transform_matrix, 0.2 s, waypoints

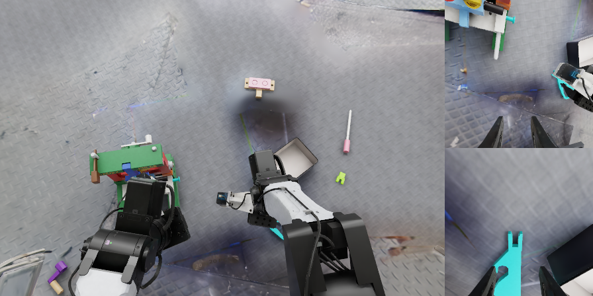R 268 -200 60, 2 0 -100, 90 -44 2, 48. L 269 11 214, 20 -24 -95, 6 -96 26, 32. Camera 165 -64 875, 34 -10 -93, -29 -96 0
right matrix: 0.441 0.897 0.024 0.268 0.897 -0.441 -0.002 -0.200 0.009 0.023 -1.000 0.060; gripper: 0.048
left matrix: 0.979 0.058 0.197 0.269 0.107 -0.964 -0.244 0.011 0.175 0.260 -0.950 0.214; gripper: 0.032

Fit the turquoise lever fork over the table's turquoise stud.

right matrix: 0.446 0.895 0.014 0.266 0.895 -0.446 -0.003 -0.200 0.003 0.014 -1.000 0.059; gripper: 0.047
left matrix: 0.939 0.239 0.247 0.272 0.318 -0.875 -0.364 0.006 0.129 0.420 -0.898 0.211; gripper: 0.033
